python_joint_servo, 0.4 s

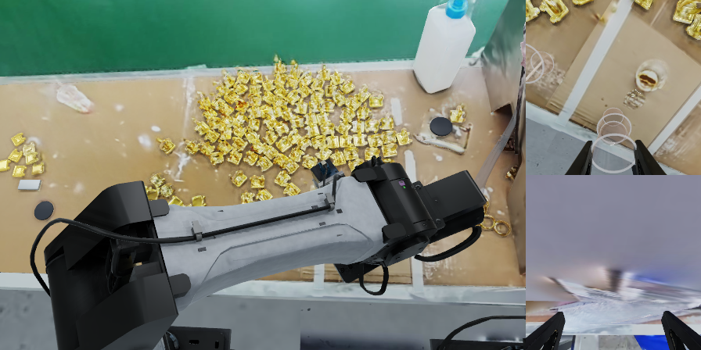R joints -97 94 82 -85 -57 -102, 111 -535 233, 84 -3 -54, 0 -100 5, 95. L joints -67 105 75 -60 -10 -98, 158 -44 71, 16 6 -98, 51 -86 3, 40. Camera 1 3 696, 39 14 -91, 5 -99 -13
right.servo_j([-1.687, 1.644, 1.434, -1.490, -0.989, -1.785])
right.gripper.move(0.095)
left.servo_j([-1.167, 1.830, 1.313, -1.048, -0.171, -1.704])
left.gripper.move(0.040)

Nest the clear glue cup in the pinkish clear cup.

left.servo_j([-1.174, 1.833, 1.298, -1.024, -0.169, -1.710])
left.gripper.move(0.037)
